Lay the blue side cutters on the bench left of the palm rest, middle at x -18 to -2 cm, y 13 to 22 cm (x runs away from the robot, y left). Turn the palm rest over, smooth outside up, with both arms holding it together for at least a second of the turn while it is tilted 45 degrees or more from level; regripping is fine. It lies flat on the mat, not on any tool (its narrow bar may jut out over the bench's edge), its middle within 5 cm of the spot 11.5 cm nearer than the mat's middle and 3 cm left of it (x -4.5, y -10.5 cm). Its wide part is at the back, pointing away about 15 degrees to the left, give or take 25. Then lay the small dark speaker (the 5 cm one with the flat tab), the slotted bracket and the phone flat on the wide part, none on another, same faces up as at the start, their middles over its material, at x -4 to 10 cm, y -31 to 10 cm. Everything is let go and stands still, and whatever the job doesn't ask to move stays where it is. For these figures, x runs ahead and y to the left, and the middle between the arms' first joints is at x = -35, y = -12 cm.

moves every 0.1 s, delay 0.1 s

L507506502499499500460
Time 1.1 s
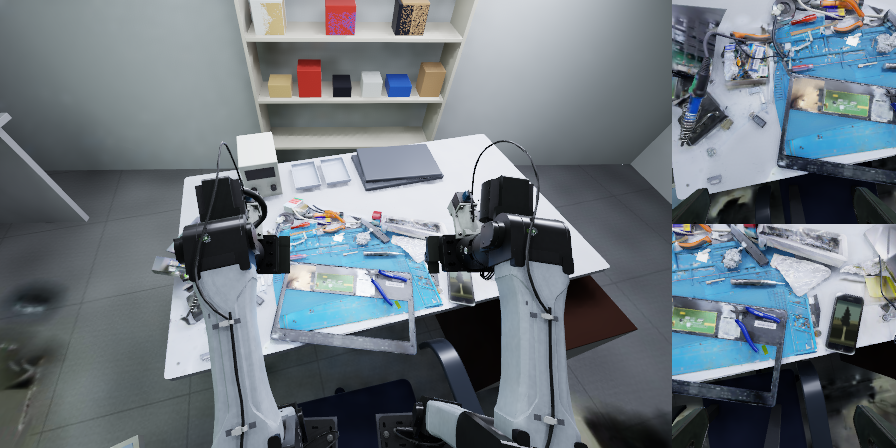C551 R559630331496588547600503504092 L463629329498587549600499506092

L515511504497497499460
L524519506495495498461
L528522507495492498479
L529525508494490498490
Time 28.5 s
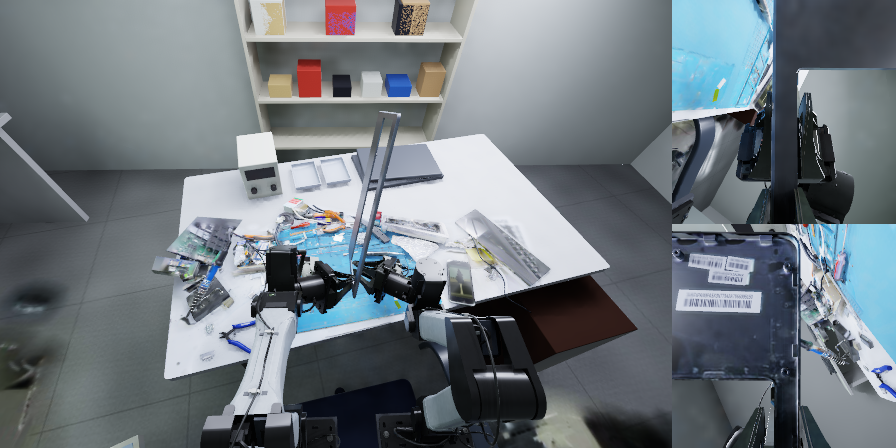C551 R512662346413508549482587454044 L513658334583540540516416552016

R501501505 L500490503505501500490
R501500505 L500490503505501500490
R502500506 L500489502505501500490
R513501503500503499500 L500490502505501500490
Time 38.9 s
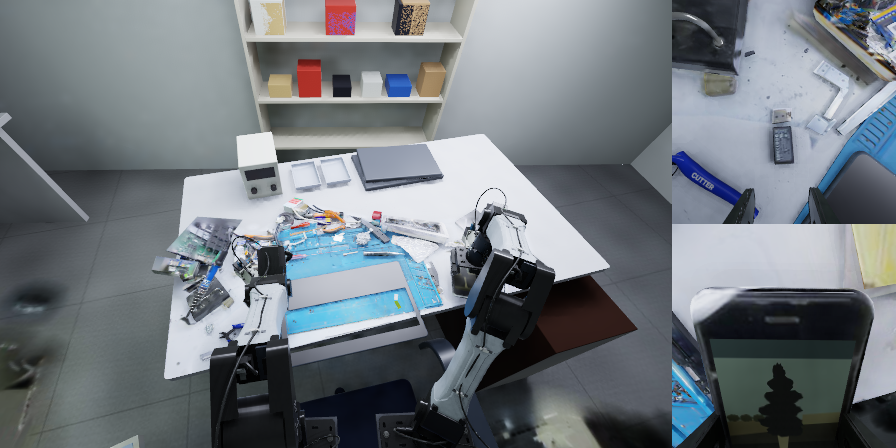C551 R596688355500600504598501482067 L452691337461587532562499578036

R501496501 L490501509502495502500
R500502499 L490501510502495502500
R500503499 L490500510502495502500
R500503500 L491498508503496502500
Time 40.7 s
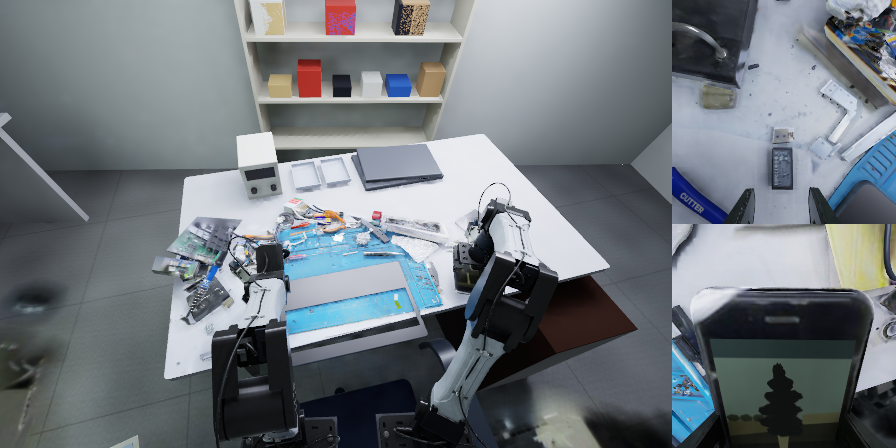C551 R596686356501600505598500482067 L449693342458585533557497582036

R469503499499516502490 L498531497497498500500
R457503499499520502490 L500531487494499499500
R451499500500523502490 L502522484495499499500
R453493502502526500490 L502515486496499499500
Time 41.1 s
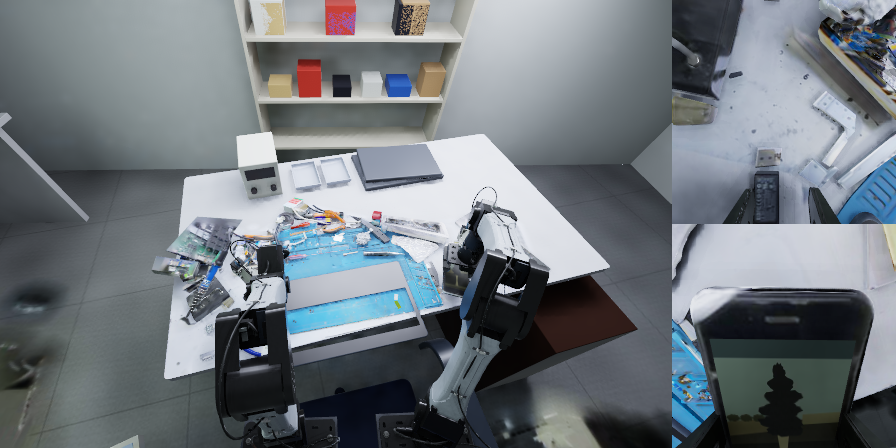C551 R585690355498600500595502468067 L447698345457584533557496582036

R455489503504528500490 L502512486496499499500
R455489502504529500490 L502512486496499499500
R455491500503529500490 L502512486496499499500
R454493500503529500490 L502512486496500499500
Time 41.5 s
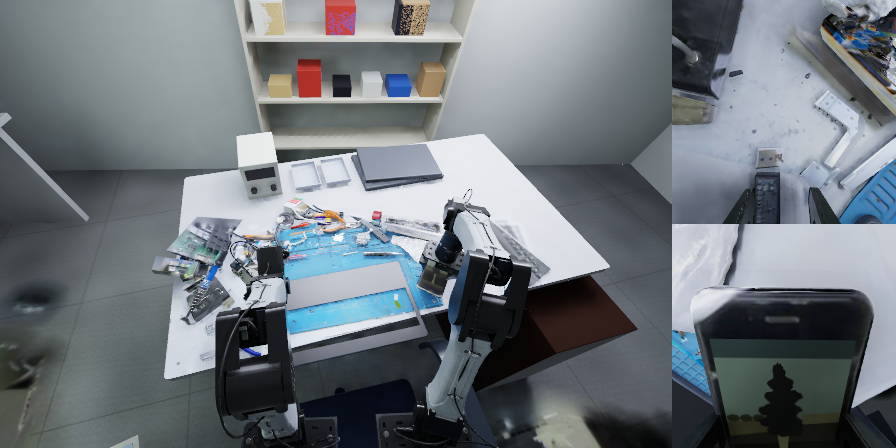C551 R570689356499600501585501447067 L447699344457584533556497582036

R454493500503529500490 L502509489496500499464
R455493500503530500490 L501505494498500500464
R455493500503530501490 L501502497499500500485
R456493500503530501490 L502502497499500500485
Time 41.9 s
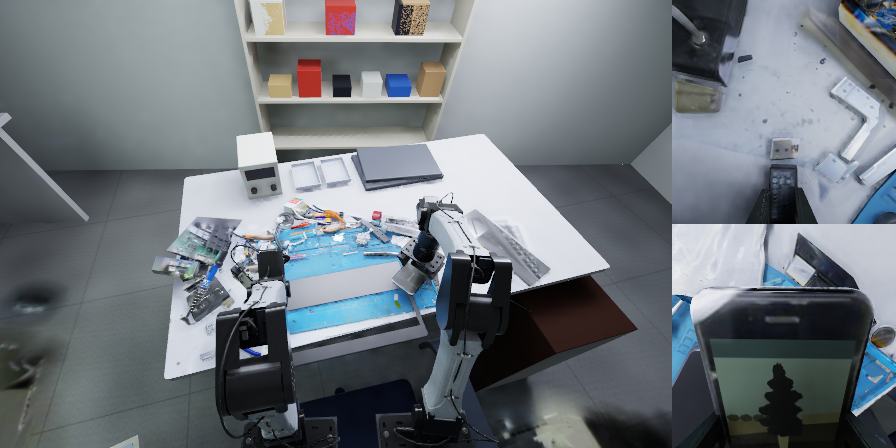C551 R555689357499600500569501428067 L448701342457585531556498583016

R455493499503530501490 L501496500500500500485
R455493499503530501490 L500489502501500500490
R454494500503530501490 L500478503
R455494501503529501490 L500467505
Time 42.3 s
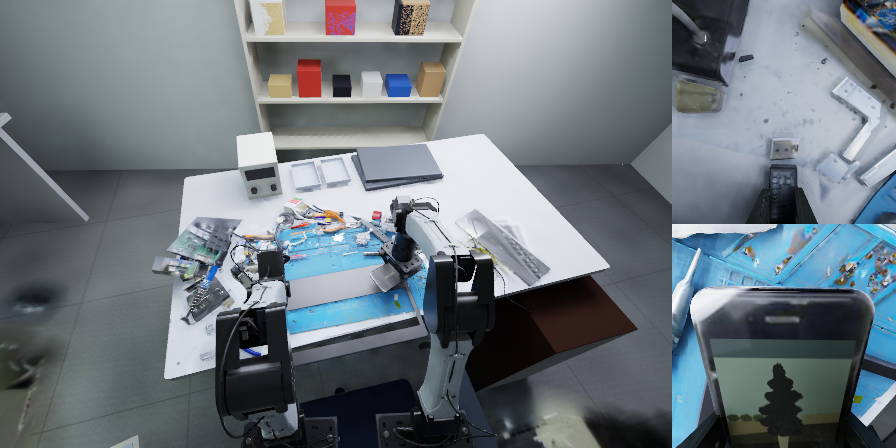C551 R541689357500600500549500413067 L448701340457586528556501583016

R470494502503522501490 L499467510505501501490
R474499504503520501490 L498460517509501501490
R477504504502518501490 L498456517509501501490
R476507505502517501490 L498455517509501501490
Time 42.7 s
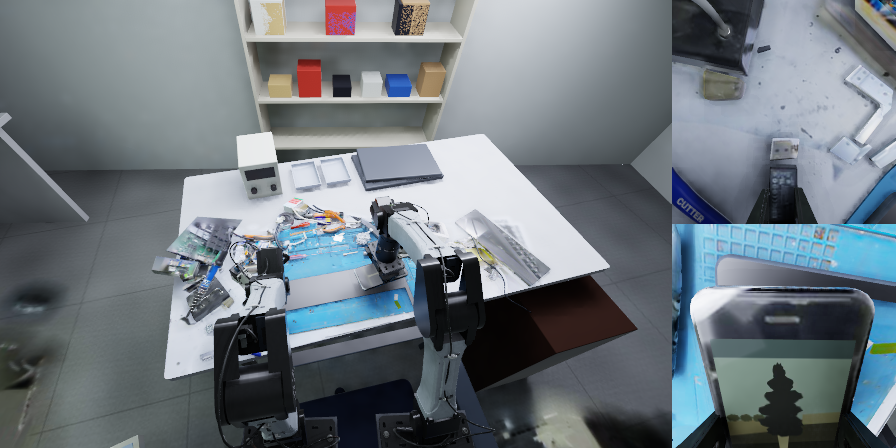C551 R532689357500600501531501405067 L448697338458587524556504583016

R481513504502512501490 L498462518509501501490
R488516504501508501490 L499470516508501501490
R494517500500505500490 L499476514507501501490
R496518495498503500490 L499477514507501501490
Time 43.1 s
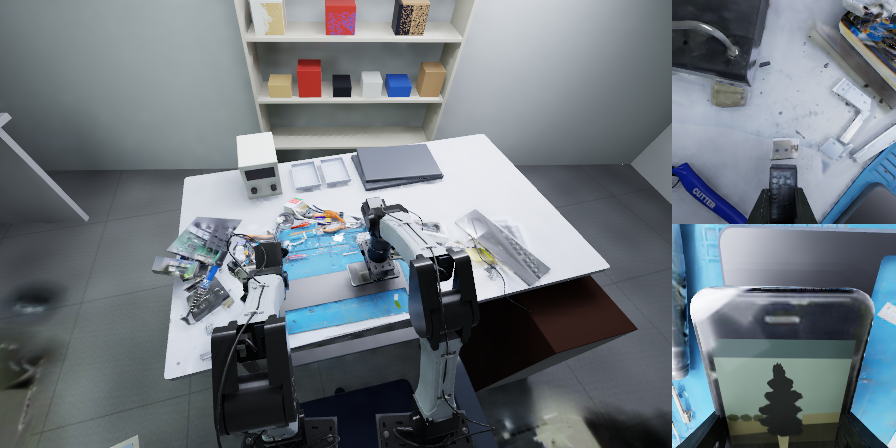C551 R528691360499600505523505403067 L448693339458587526556503583016

R496519493497502499490 L499477514508501501490
R496519493497502499490 L499477514508501501490
R496520493 L499480512507501501490
R496520492 L500487508504501500490
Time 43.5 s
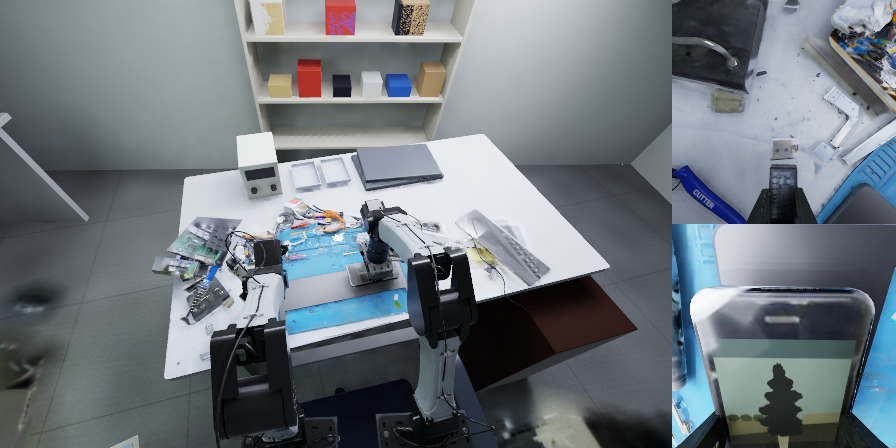C551 R528694360499600505521505402067 L447688341457585530556499583016

R497517492 L500495503
R497513492
R497511493
R497510493
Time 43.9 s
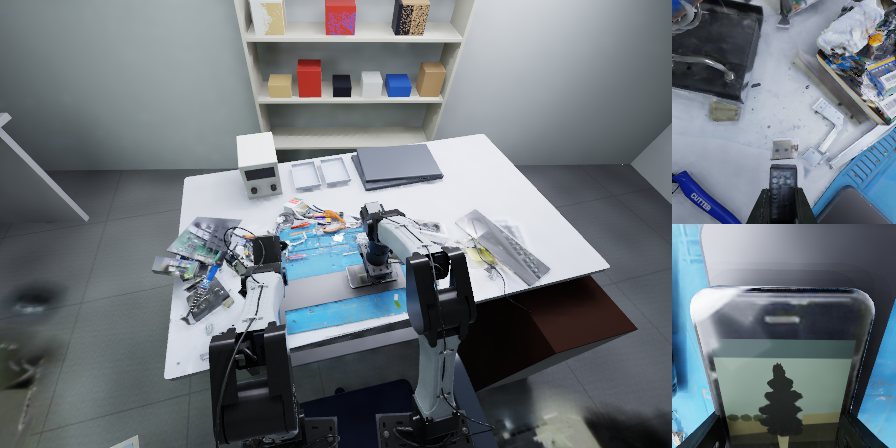C551 R528696360499600505521505402067 L447687342457584532556498583016

R497510493
R497510493
R497508494
R498505496
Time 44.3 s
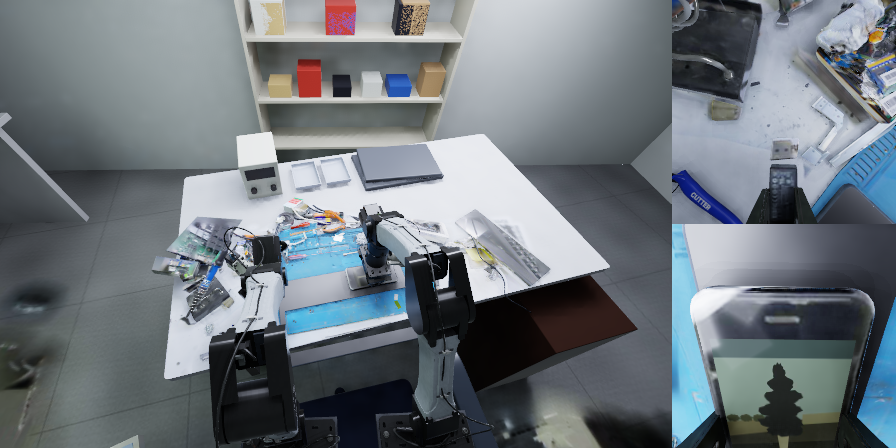C551 R527697358500600503521503402067 L447687342457585532556498583016

R500502499
hold
hold
hold
R501500500500500500526 L510501501
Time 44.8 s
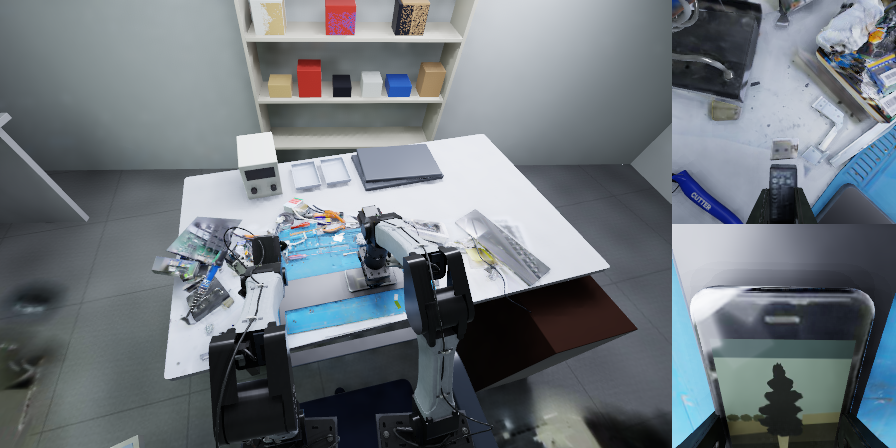C551 R527698358500600503521503402067 L447687342457585532556498583016

R501500500500500500526 L520501502500499500490
R501500500500500500521 L530501504
L537499507501497500490
R500490502501500500500 L538500508501495500490
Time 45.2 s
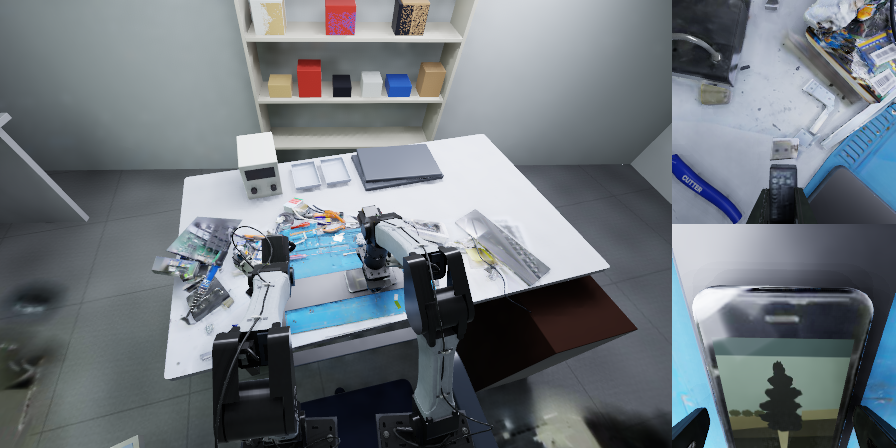C551 R527698358500600503521503402091 L456687342459586531558498581016

R500479505502500500500 L537502508501494501490
R503465505504500501500 L536508507500494501490
R506452507506500501500 L535512505499494501490
R506456507507500501500 L523511503499494502490
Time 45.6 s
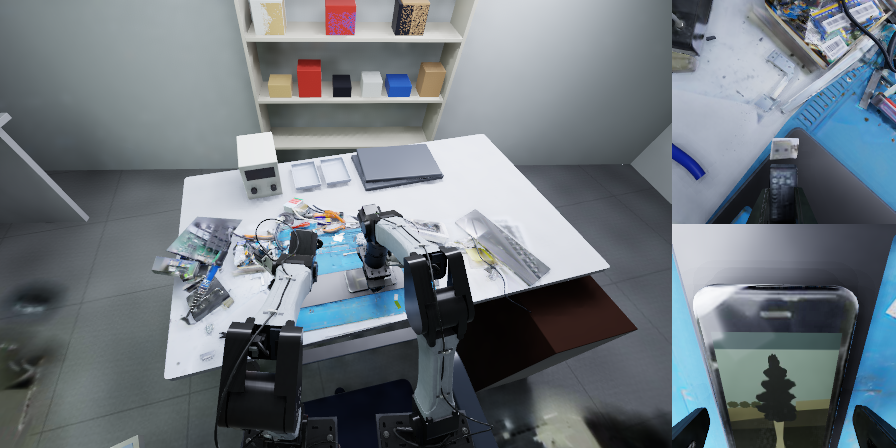C551 R527695356500600500521500402091 L468686345460586531558497582016

R513453507510499502500 L519518503500494502490
R522452503511499502500 L517526502500495502490
R530451499511499502500 L514536501499496502490
R532451495511499502500 L507541499498497502490
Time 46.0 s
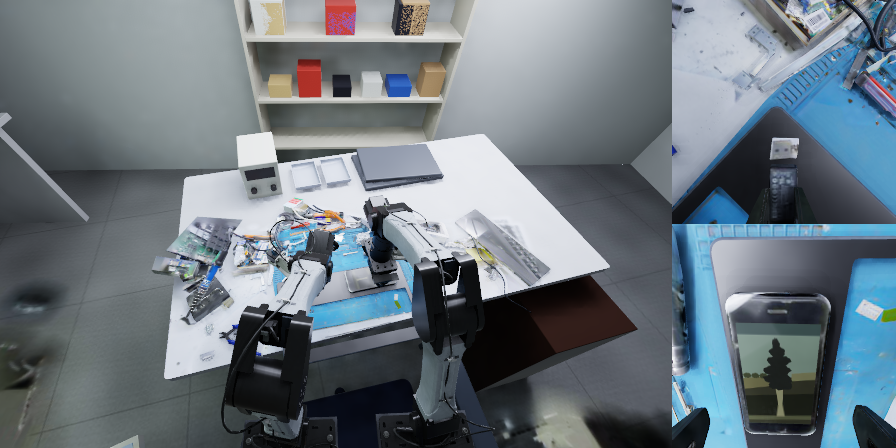C551 R532684358499600508520508402091 L475689348460586533555494583016

R531456489509498502500 L501536492496497503490
R530461486507498502500 L499529487494498504490
R529463486507497502500 L499521488495498504490
R529462486507497503500 L499518490496499504490
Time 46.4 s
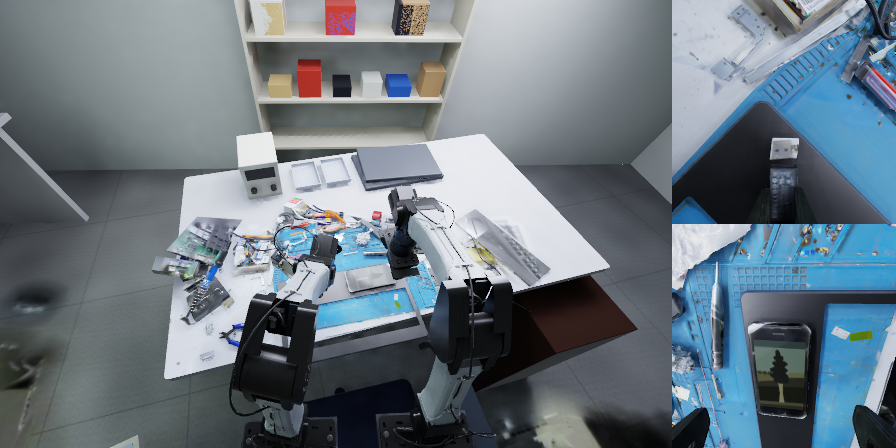C551 R542672356498599516518516403091 L475693349460586532554493584016

R528461486507496503500 L499519489495499504490
R527461487508496503500 L500519489495499504490
R526460489509496503500 L499516490495499503521
R525457491510496503500 L499508495498499502521
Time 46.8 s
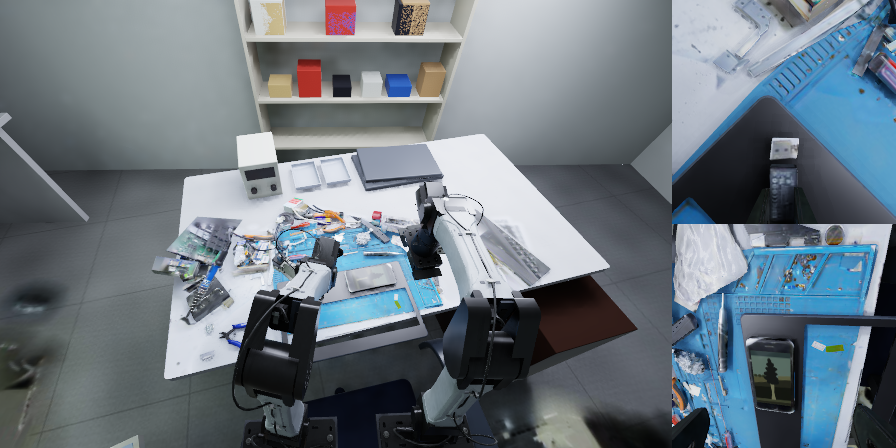C551 R553665351496598519518519403091 L475698346458586529553498584019

R515464496510496502500 L499492501501500501516
R506471500509496502500 L500479506503500500500
R499479500507496502500 L498465504502501500500
R499482501506497502500 L497450505503502499500
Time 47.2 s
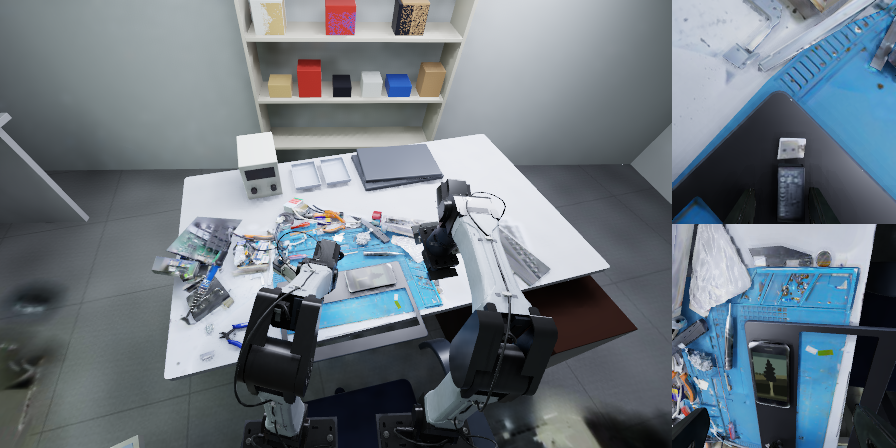C551 R556660350495597522519523405091 L474698344456586524553503585035

R500482500505498501500 L499451511507502498500
R501482500505499501500 L489460506507506496500
R501484500505499501500 L479473493502510496500
R500488501504500501500 L469483481497513496500
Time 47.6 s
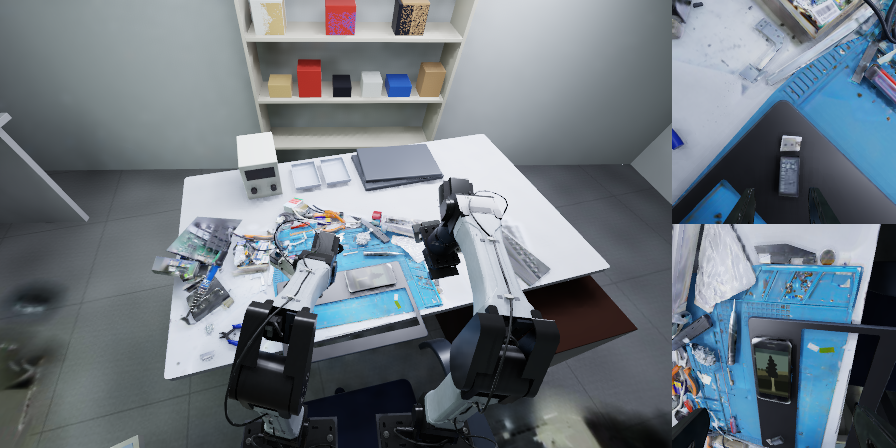C551 R557657350494597525520526406091 L471687344457586529555500584035

R500495500 L468491476495516495500
L470496476494518494521
L471497476494520494521
L473496477495521494510
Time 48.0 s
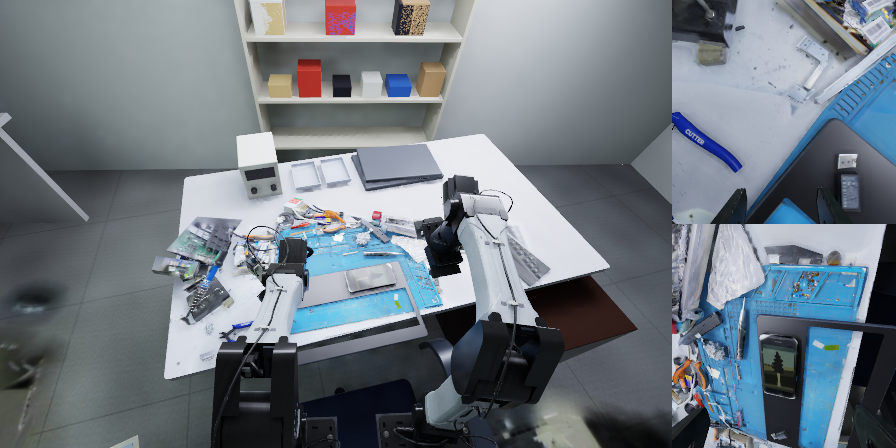C551 R556655350493596527520528406091 L458686334463589526562503578056

L474496477495522494500
L474496478496522494500
L474496478496522494500
L475496477496523494500
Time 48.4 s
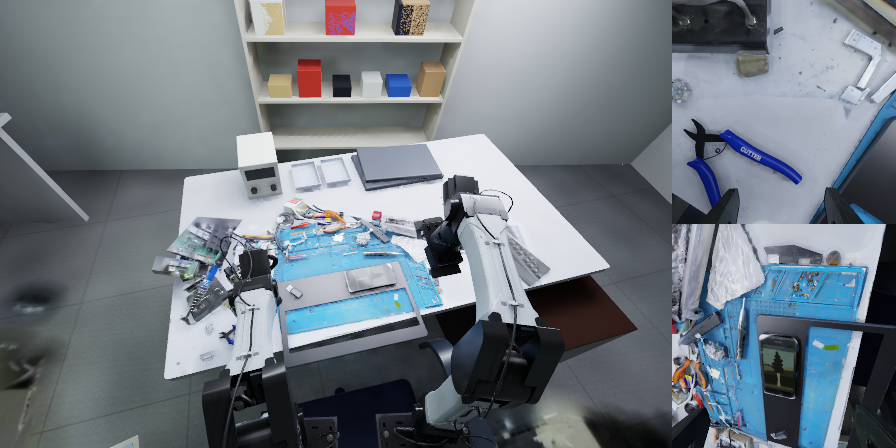C551 R557655350493596527520528406091 L447687325471593524572505570056

L476497477496523494500
L476496477497524494500
L476496478498524494500
L474494481498524495500
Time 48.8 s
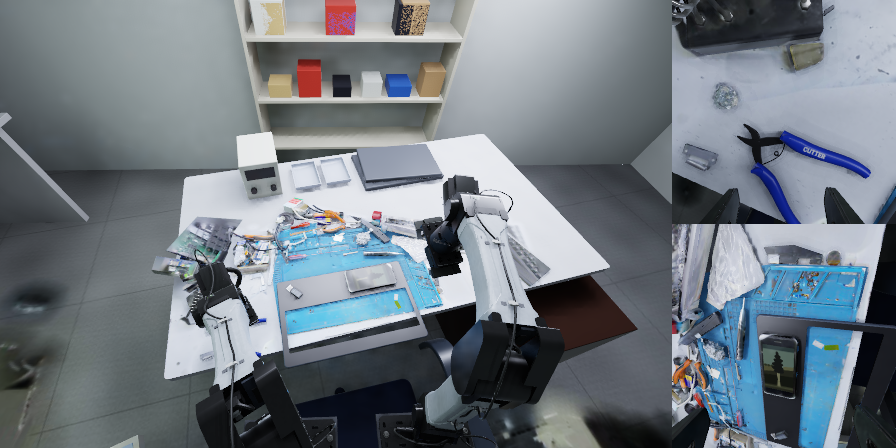C551 R557655350493596527520528406091 L436688314479596519581506559056

L473493485499523495500
L480491496502519497500
L480490499504518498500
L481490499504516498500
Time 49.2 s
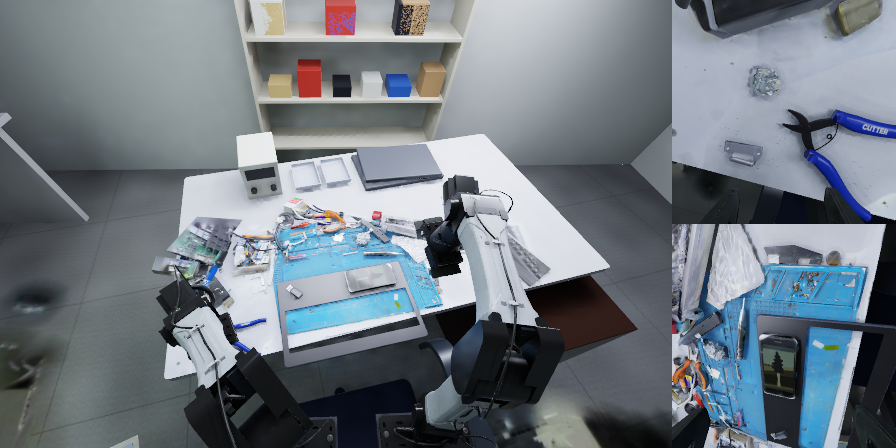C551 R557655350493596527520528406091 L430690306487598516589505546056

L479491497503514498500
L484490500504512499500
L487493503504510499500
L489495505505508499500
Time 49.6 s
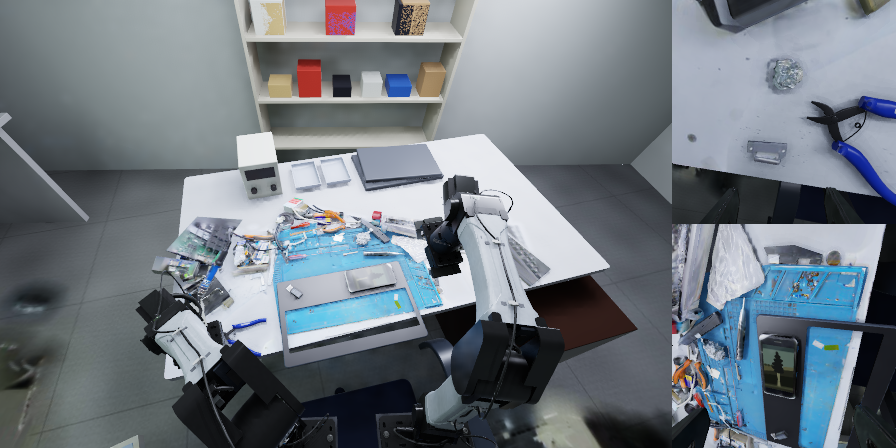C551 R557655350493596527520528406091 L425691302490599514592504538056

L490497506505506499500
L491497506506505499500
L490497507506505500500
L491498506506504500500
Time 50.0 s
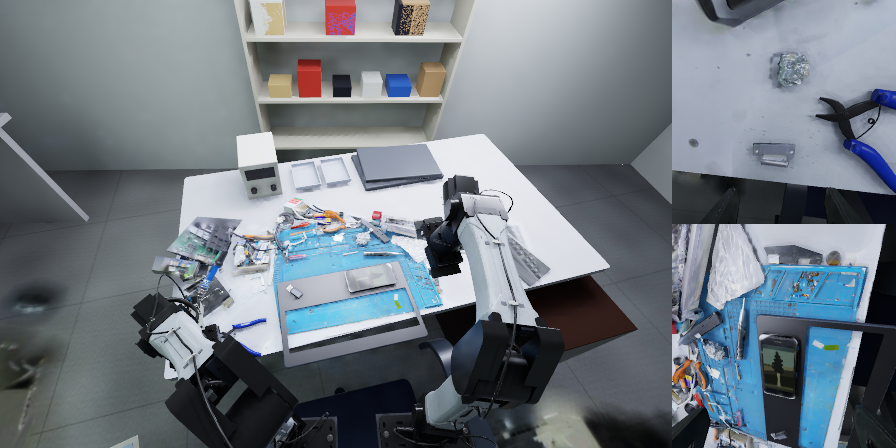C551 R557655350493596527520528406091 L423693301492599513594503535056

L492499505505504499500
L494498505505503499500
L496497506505503499500
L496495507506503499500
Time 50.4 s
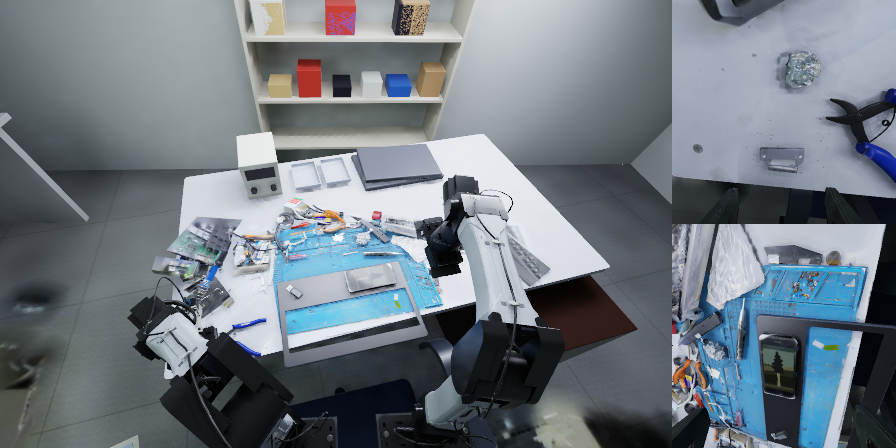C551 R557655350493596527520528406091 L422694301492599513594503533056

L497495506506502499500
L497495506506502499500
L497495506505502499500
L498495506505501499500
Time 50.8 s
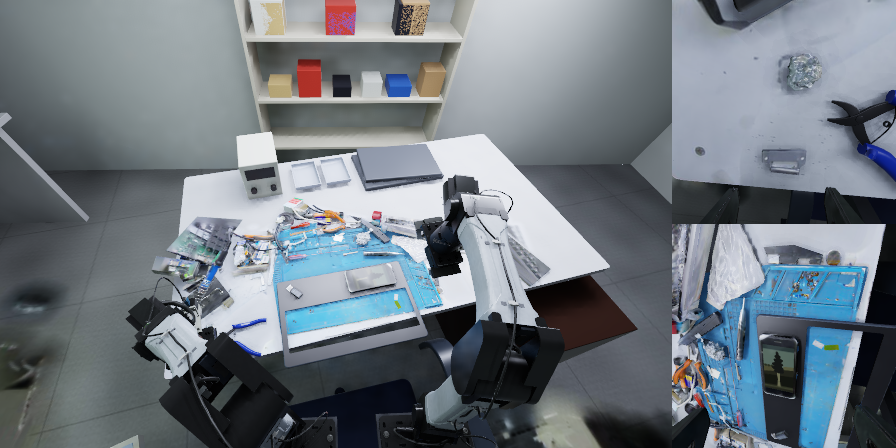C551 R557655350493596527520528406091 L422694301493599515595502532056

L498495505504501500500
L497495504
L497496503
L496496503
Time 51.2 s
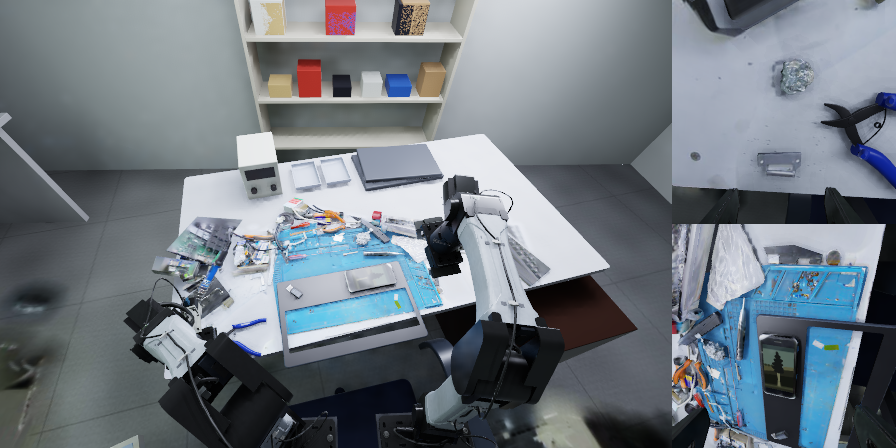C551 R557655350493596527520528406091 L422694302494598518595500531056

L497497502
L498497501
hold
hold
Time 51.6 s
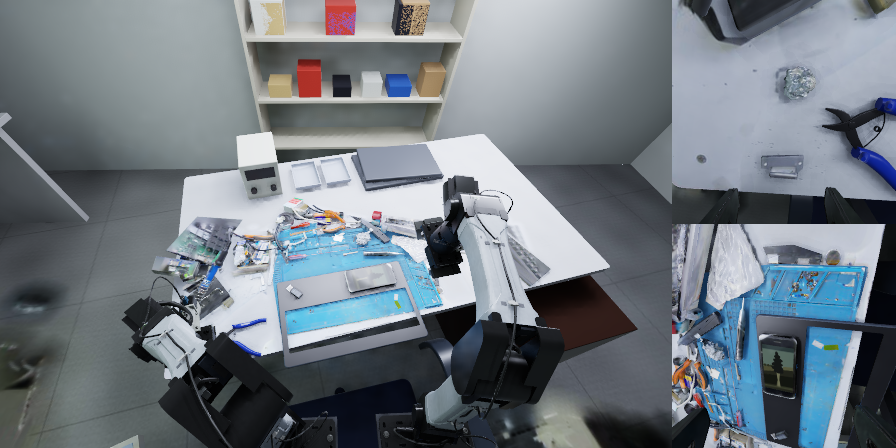C551 R557655350493596527520528406091 L421693303493598519595501531056

hold
L500514501499502500500
L500527502499505500500
L504532499498505498500
L514533492496504495500
L516524491496503494500
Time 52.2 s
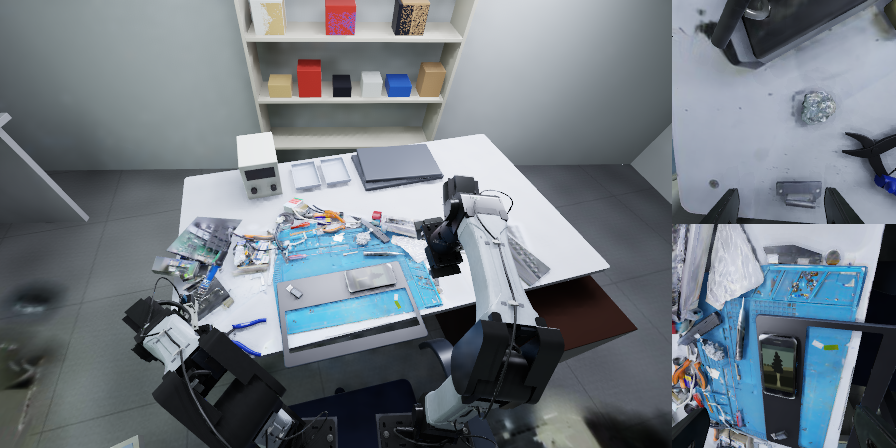C551 R557655350493596527520528406091 L418698305490597521596504529056

L514517492497502495500
L513514493497501495500
L513514493497501496500
L513514493497501496500
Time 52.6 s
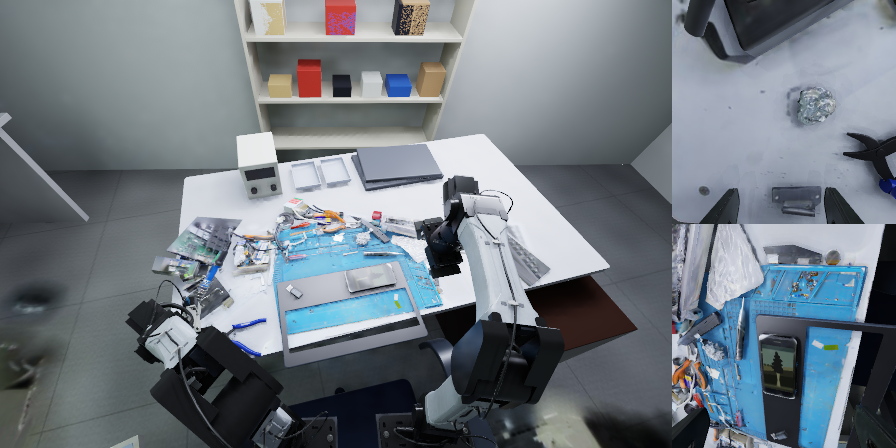C551 R557655350493596527520528406091 L418698305490597521596504528056

L513514493497501495500
L510510494497501496460
L506506497498501498460
L504503498499501499465
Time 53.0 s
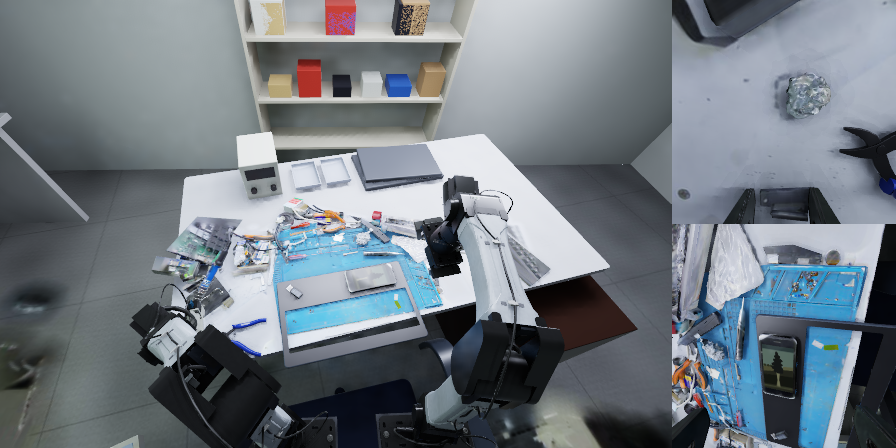C551 R557655350493596527520528406091 L420701304493598520596501527017

L503503496498500499483
L502503495
L502503496
L502503496
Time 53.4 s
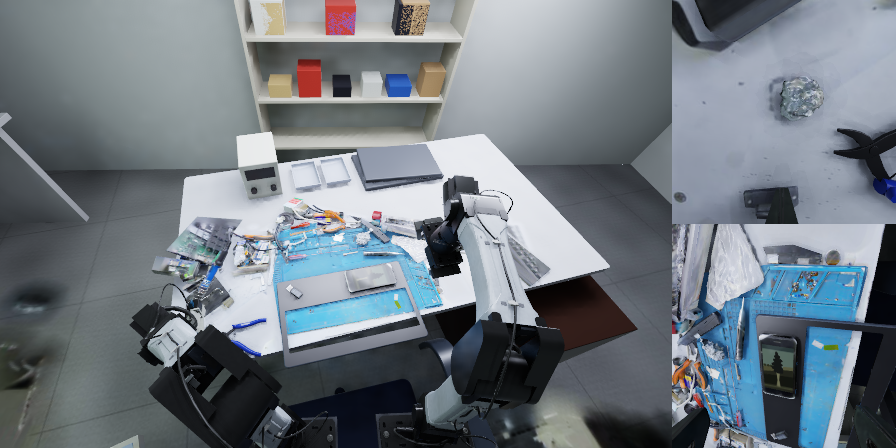C551 R557655350493596527520528406091 L421701304494598521596501527000

L501503496
L501503497
L501502497
L499496500500500501500
L496490502501500502500
L496479502
L495468502
L492457505502500504500
L483445513506500508500
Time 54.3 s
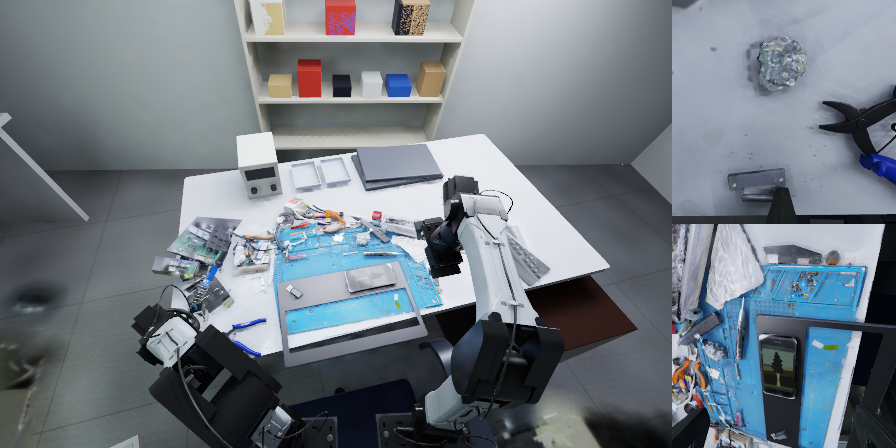C551 R557655350493596527520528406091 L425699300501599512596495527000

L479451517509500511500
L480462517509500511500
L485473514508500508500
L486475513507500507500
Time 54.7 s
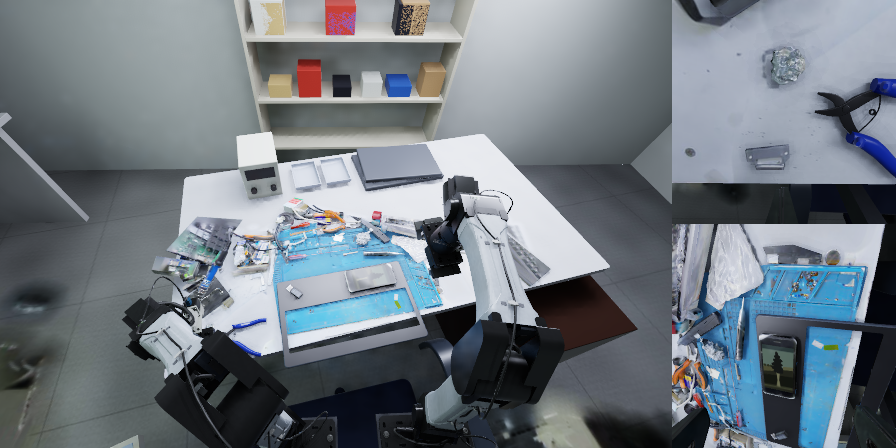C551 R557655350493596527520528406091 L423693301498599514596498527000

L486475513507500507500
L486475514508500507500
L488479511507500506500
L494487508505500504500
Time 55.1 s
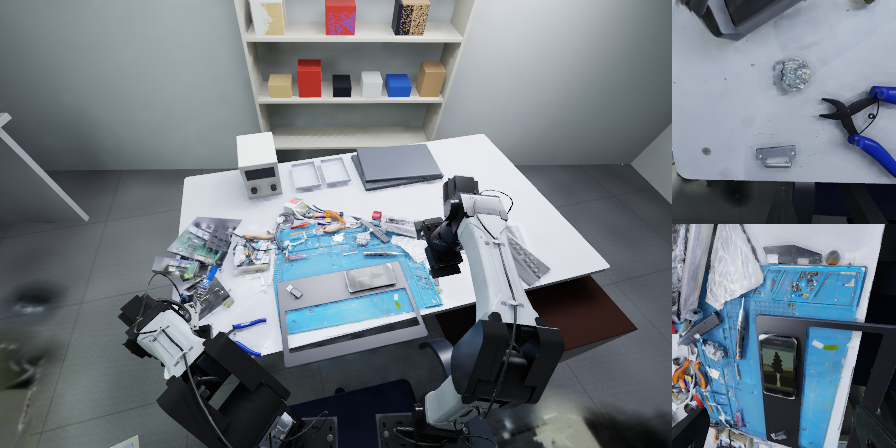C551 R557655350493596527520528406091 L420689302493598517596502527000

L498494505503500501500
L500498503
L500499503
L500499502
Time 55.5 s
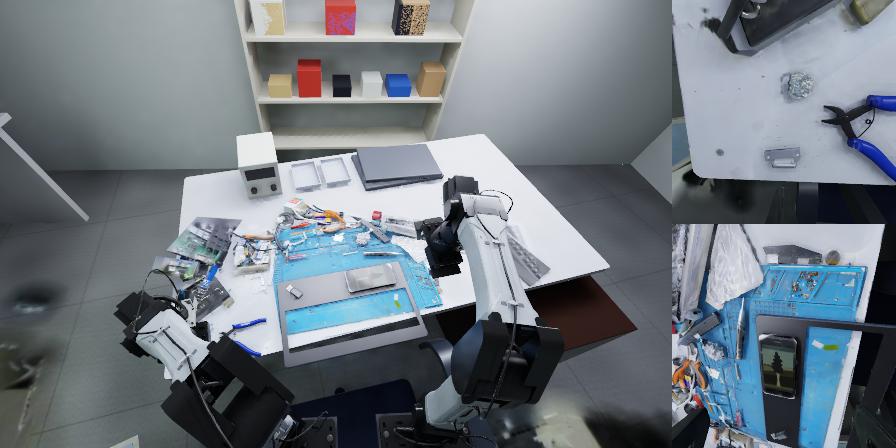C551 R557655350493596527520528406091 L420687303492598519596502527000

hold
hold
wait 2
L500504499500499500540
L500508498500499500540
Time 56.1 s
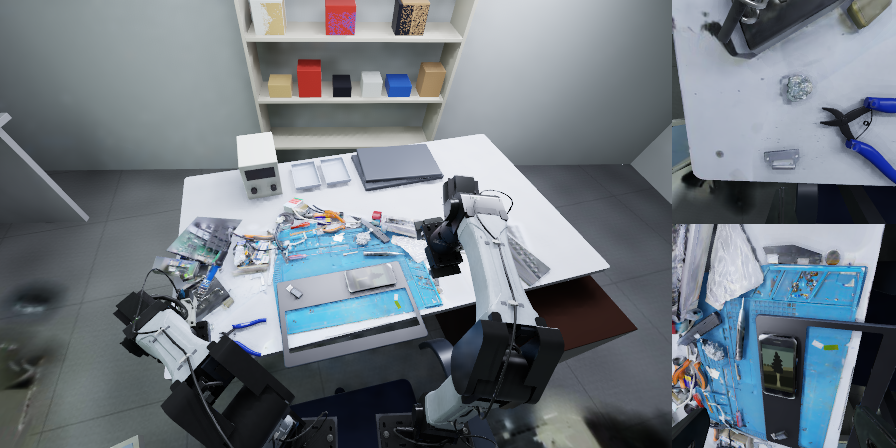C551 R557655350493596527520528406091 L420687304492598520596502527016

L501515496499497499536
L504522492498496497513
L508529488497495495506
L510533485496494494500
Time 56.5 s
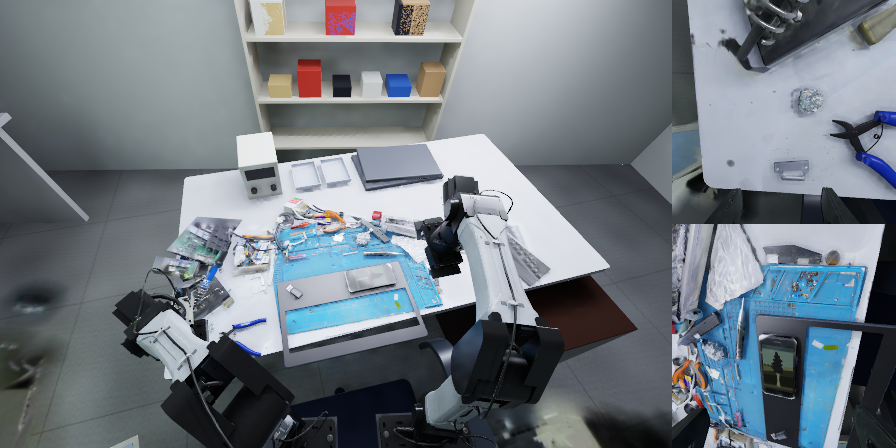C551 R557655350493596527520528406091 L418689305488597522596505529051

L510528485495495493500
L511524487495496493500
L510526488495497494500
L510530488495498494500
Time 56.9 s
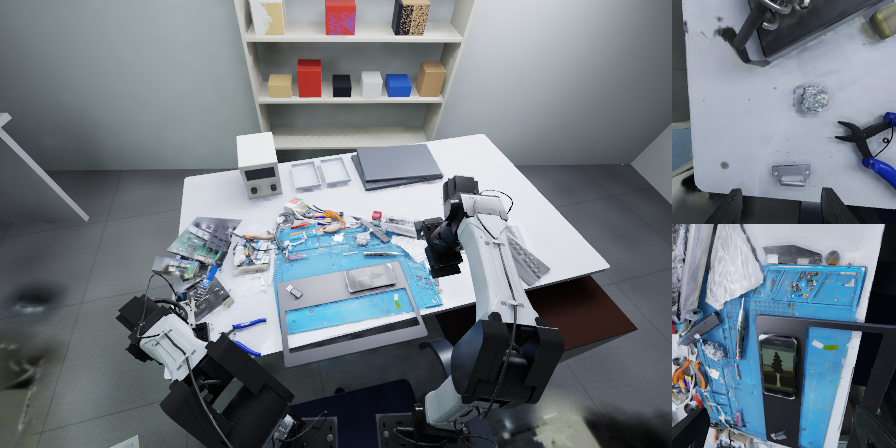C551 R557655350493596527520528406091 L417691305487597523595505531051

L511532488495498493500
L511532488495498493500
L511530488495498493500
L512526487495498493500
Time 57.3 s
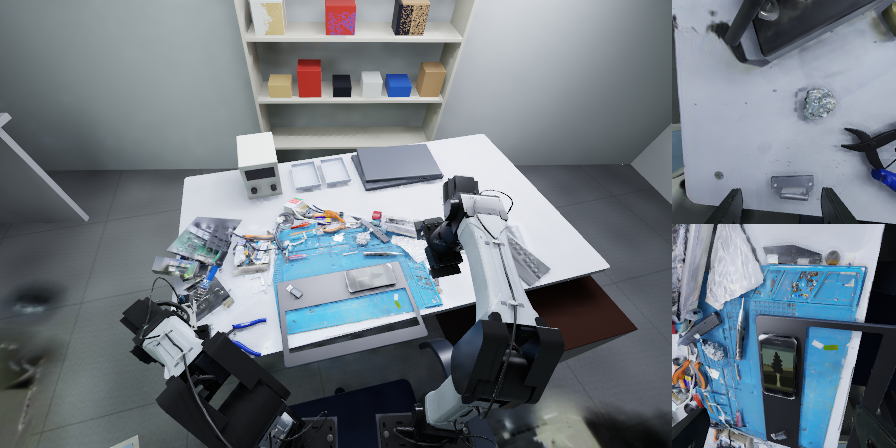C551 R557655350493596527520528406091 L417695305488597522595505531051

L512526487495498494500
L511526488495498494500
L511527488495498494500
L512525487495498493500
